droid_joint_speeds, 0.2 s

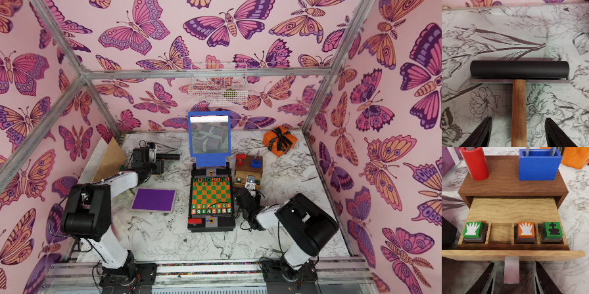R joints 37 95 25 27 37 28, 327 -181 32, 83 -12 -55, -14 -99 0, 40. L joints -5 103 58 0 -1 0, 462 269 73, 70 -5 -71, -7 -100 0, 57. Camera -93 -46 888, 63 -1 -78, -2 -100 -1

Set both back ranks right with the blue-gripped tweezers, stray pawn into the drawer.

[-0.01, 0.00, -0.01, 0.01, -0.01, -0.01, 0.57, 0.00, 0.00, 0.00, 0.00, 0.00, 0.00, 0.38]
